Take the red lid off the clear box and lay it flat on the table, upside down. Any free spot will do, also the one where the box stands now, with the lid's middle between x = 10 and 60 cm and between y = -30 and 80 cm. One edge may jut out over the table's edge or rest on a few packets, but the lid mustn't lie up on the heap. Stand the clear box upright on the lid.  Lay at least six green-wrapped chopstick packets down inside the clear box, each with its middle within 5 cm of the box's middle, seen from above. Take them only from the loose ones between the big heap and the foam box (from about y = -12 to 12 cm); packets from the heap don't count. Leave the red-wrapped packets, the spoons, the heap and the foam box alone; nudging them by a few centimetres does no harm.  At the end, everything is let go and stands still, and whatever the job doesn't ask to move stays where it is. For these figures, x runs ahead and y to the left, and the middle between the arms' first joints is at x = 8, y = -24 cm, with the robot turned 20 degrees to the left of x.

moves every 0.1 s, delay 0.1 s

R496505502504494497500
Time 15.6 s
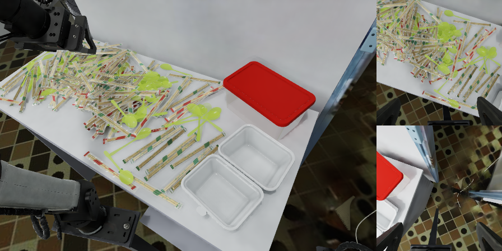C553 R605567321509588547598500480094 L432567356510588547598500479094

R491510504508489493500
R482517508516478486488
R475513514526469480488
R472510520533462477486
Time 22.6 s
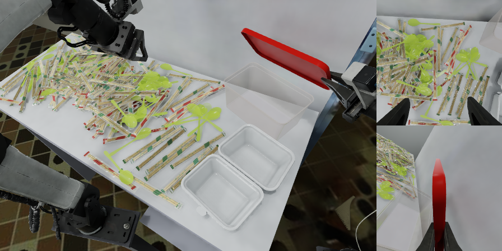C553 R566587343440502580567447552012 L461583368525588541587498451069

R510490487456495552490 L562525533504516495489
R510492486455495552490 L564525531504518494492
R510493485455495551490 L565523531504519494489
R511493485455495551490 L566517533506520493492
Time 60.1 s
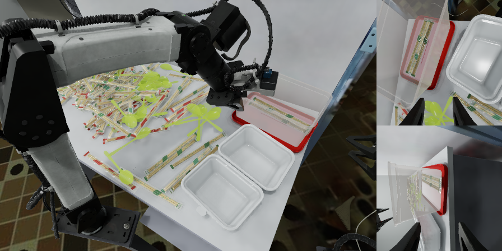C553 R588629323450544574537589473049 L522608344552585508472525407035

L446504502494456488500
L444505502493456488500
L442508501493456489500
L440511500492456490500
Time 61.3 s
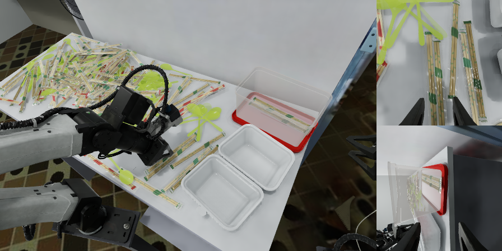C553 R588629323450544574537589473049 L473635329543586528561496421035

L502513512510496496500
L504504513509496496500
L502502511507497498500
L501501509506497499500
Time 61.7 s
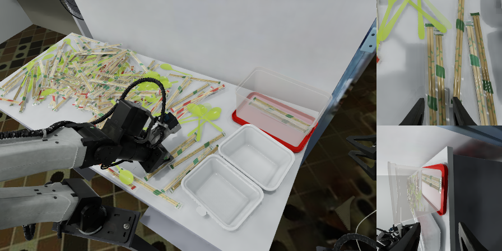C553 R588629323450544574537589473049 L473639329545584532562496422035

L500502508505497500500
L499503507504497500500
L499503506504497500500
L499503504503498500500
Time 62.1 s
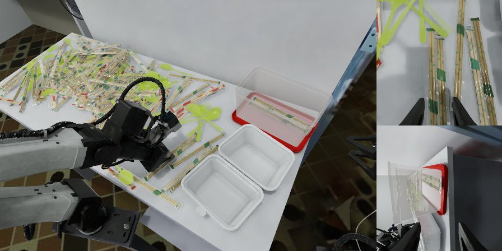C553 R588629323450544574537589473049 L473639330546582534563497422035

L500501503
L501500502
hold
hold
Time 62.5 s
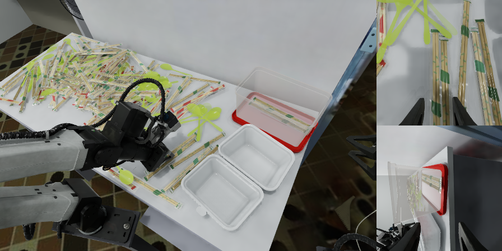C553 R588629323450544574537589473049 L473639331545581537564499423035

hold
hold
L501504499
L502506499
L503510499500499501500
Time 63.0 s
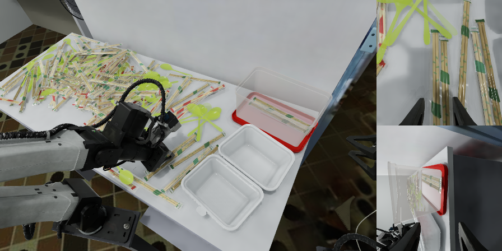C553 R588629323450544574537589473049 L473640331545582536564499423035

L503511501
L502510502
L501508504
L502504505502499498500
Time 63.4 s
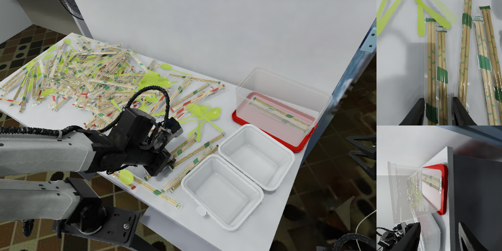C553 R588629323450544574537589473049 L474644330543583535564499423035

L501504503
L499504500
L498504498
L497504497498500501481
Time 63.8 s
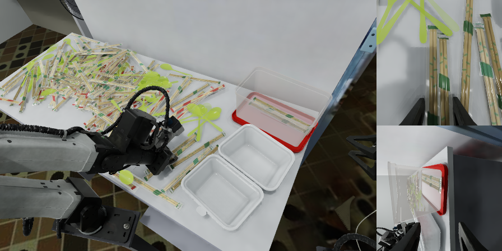C553 R588629323450544574537589473049 L475644331545581538565500424035

L497504497498500501481
L497504497498500501490
L497504497
L497504497
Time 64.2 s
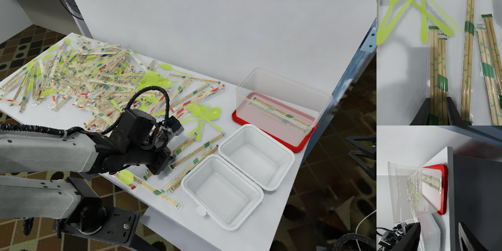C553 R588629323450544574537589473049 L475644332545581539565500424020

L497504497
L497504497498500501506
L498504497
L498504496
L497504496
L497504496
L497504496
L497504496
L497504496
L497498496
L496491496
L495476495
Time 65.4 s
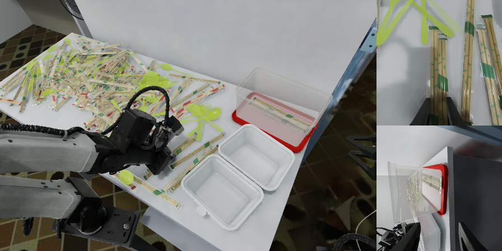C553 R588629323450544574537589473049 L475644332545580539565500424020

L495461496
L502441503
L509428509
L515427511500502500500
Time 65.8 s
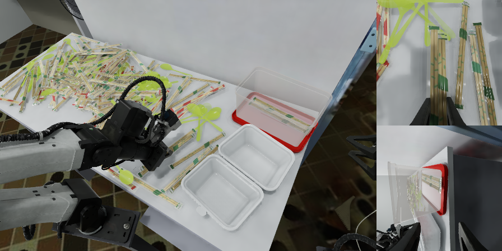C553 R588629323450544574537589473049 L474634331544581538565500424020

L517432510499503501500
L527445509500508502500
L538457509501513503500
L551468509504519503500
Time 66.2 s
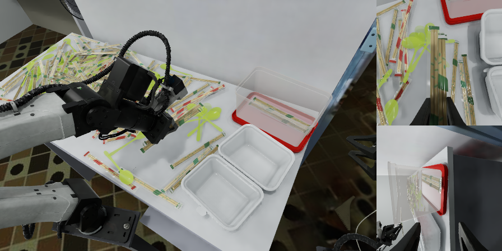C553 R588629323450544574537589473049 L480616337546580538564500423020

L560470512507523502500
L567471515510527500500
L571471518512529499500
L573474519513533497500
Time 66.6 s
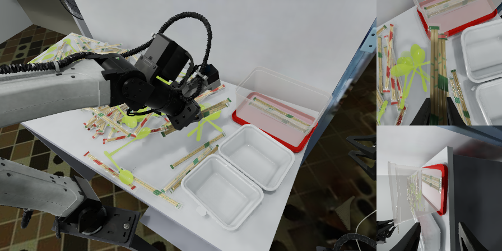C553 R588629323450544574537589473049 L499611341547583529545506411020

L576476520513536496500
L578477520514539495500
L580478520515540495500
L579479517514542496500
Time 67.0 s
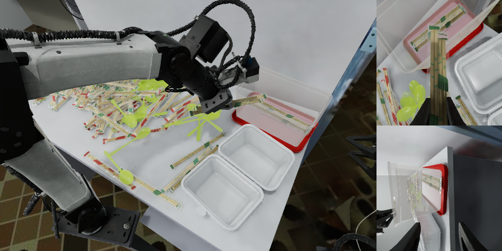C553 R588629323450544574537589473049 L520611349552583520516514402020

L576482514513542497500
L567485509511540498500
L557489504509537500500
L540491497506530501500
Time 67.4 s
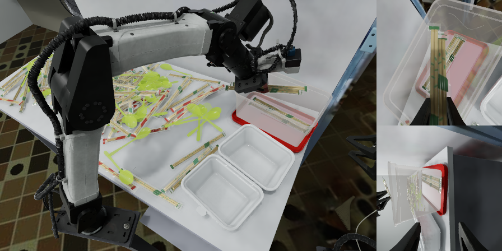C553 R588629323450544574537589473049 L544609358559580511481527405020

L527492492504523501500
L511494487501516501500
L505493486499511500500
L504492488499508499500
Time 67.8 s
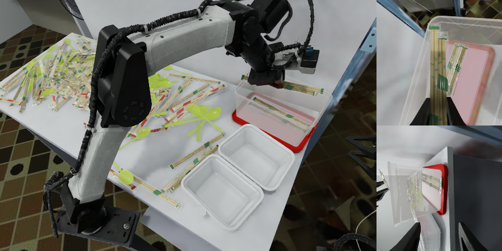C553 R588629323450544574537589473049 L552609360559580504464531412020

L505491490499506498500
L506490491499505497500
L507490492499505497500
L506491493499504497500
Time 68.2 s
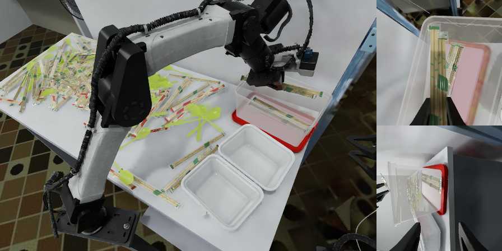C553 R588629323450544574537589473049 L552609359559581502461531413020

L505493495499503498500
L502499497
hold
L499503500
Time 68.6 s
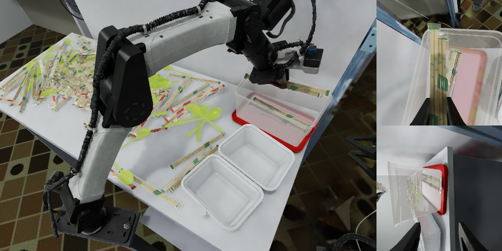C553 R588629323450544574537589473049 L553606357561579500459531414020

L499502501
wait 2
L501505503498499501500
L502510505496499501500
L505519508491499501500
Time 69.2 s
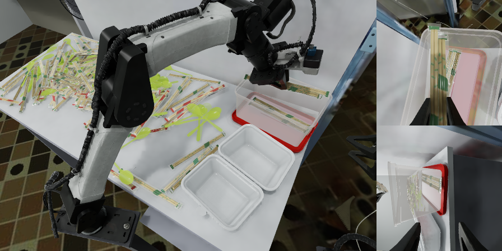C553 R588629323450544574537589473049 L554607357560580499459530414020

L505525509488499501500
L505529509487499502500
L501531509488498503500
L498532507490498504500
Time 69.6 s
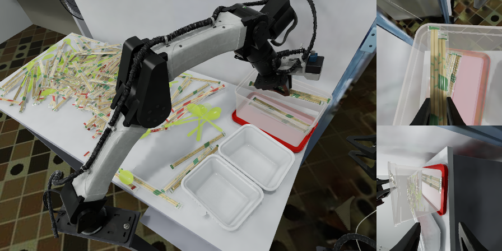C553 R588629323450544574537589473049 L558616359559580491456522413020

L497532504493498505500
L497531504494498505500
L497530504495498504500
L496528504495498503500
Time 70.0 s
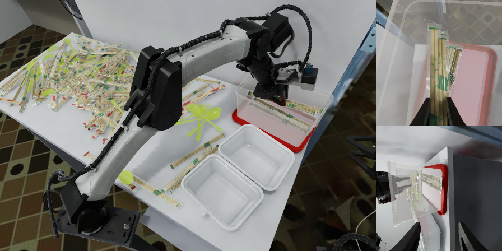C553 R588629323450544574537589473049 L558627359555582485455514412020

L495526503496498502500
L496524503496497501500
L496525504496497500500
L498519506497497499500
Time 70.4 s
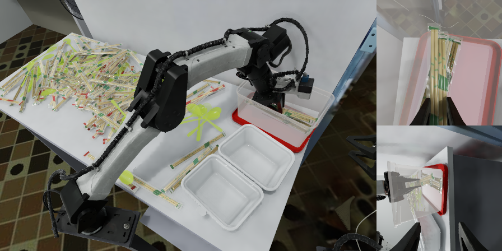C553 R588629323450544574537589473049 L557634358552583482455509411020

L499514507498497499500
L499510507499497499500
L498508506499497499500
L498508506498497500500
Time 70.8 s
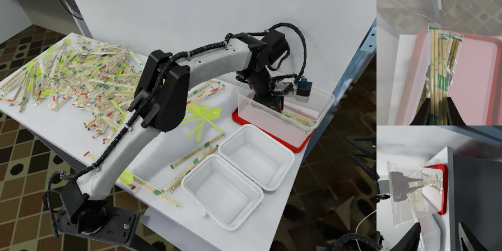C553 R588629323450544574537589473049 L557637358552583481455509411020

L498506506498497500500
L498504506499497499514
L498502506499497499511
L498501506499497499506
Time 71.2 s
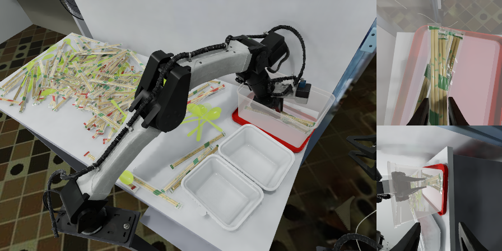C553 R588629323450544574537589473049 L557639358552583481455508411028

L498500505
L499499503
hold
hold
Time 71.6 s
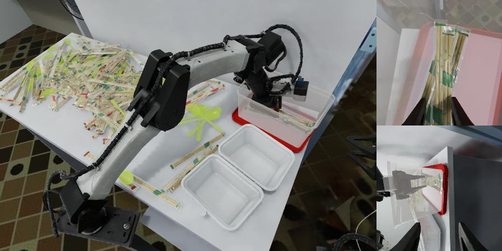C553 R588629323450544574537589473049 L556639360553583482458507410031

hold
hold
hold
L501499499
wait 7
L501493499501501500500
L501487499502501499500
L502471499504501498500
L503455499505501497500
L502438498506501495500
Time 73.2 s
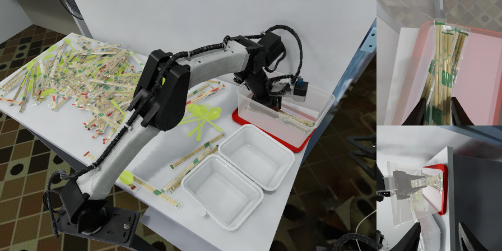C553 R588629323450544574537589473049 L556639360553583482458507410031

L501422496507500493500
L496412491508499491500
L494405487508498490500
L481419483506492491500
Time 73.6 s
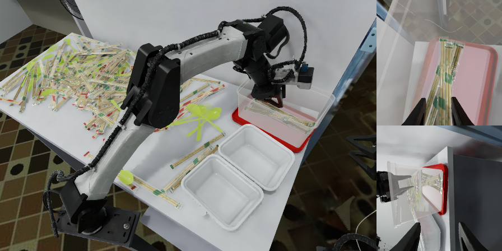C553 R588629323450544574537589473049 L556623360558580485459513410031

L472438482504486493500
L455469483500477496500
L450485491500469497500
L445495496499463498489
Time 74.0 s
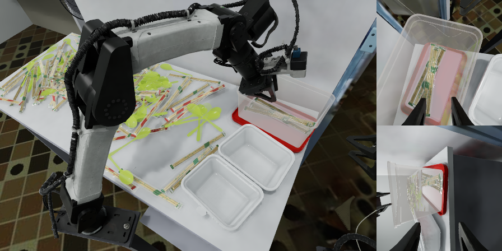C553 R588629323450544574537589473049 L543611350561579490470511405031

L446494502500460497489
L445492505501459496494
L443492508501457496500
L440494509501457497500
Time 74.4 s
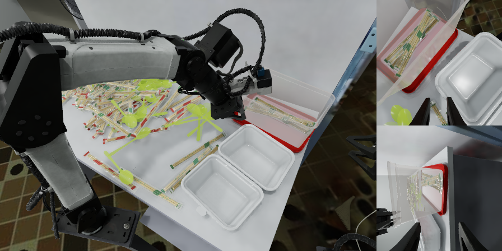C553 R588629323450544574537589473049 L523616341558582503503502400021

L439497508501457498500
L446505506501462498500
L453513505502467498500
L467525505503475498500
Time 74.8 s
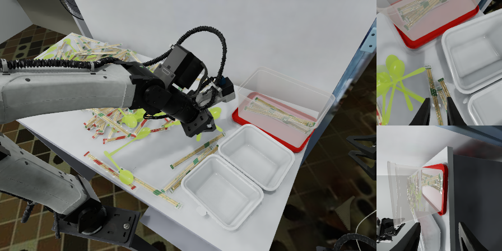C553 R588629323450544574537589473049 L503620337552584518537497407021

L477533505505482498500
L488533506507488497500
L495528508509492496500
L501516512510494496500
